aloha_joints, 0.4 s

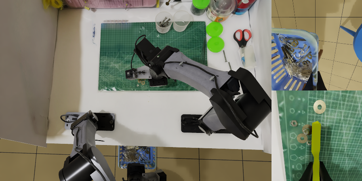R joints 46 91 50 -43 -1 -51, 185 -25 22, 6 10 -99, 99 12 7, 13. L joints -141 118 58 -44 -10 -53, -180 41 -68, 31 0 -95, -95 0 -31, 3. Camera -13 -8 844, 16 7 -98, 2 -100 -6
[-2.465, 2.055, 1.015, -0.769, -0.176, -0.929, 0.04, 0.804, 1.582, 0.879, -0.745, -0.019, -0.886, 0.14]

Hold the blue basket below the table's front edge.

[-2.465, 2.055, 1.015, -0.769, -0.176, -0.929, 0.00, 0.811, 1.545, 0.881, -0.783, -0.016, -0.853, 0.00]
